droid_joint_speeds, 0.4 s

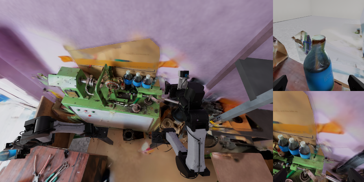R joints 8 49 87 -59 -2 -1, 230 -241 515, 92 16 -36, 17 -98 0, 94. L joints 108 121 42 72 -6 -2, -172 752 175, -40 91 -11, 91 41 2, 93. Camera -149 -46 1033, 51 2 -86, 8 -100 2

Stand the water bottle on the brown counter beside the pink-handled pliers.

[0.00, 0.00, 0.00, 0.00, 0.00, 0.00, 0.00, -0.17, -0.12, 0.10, -0.82, -0.68, -0.40, 0.00]
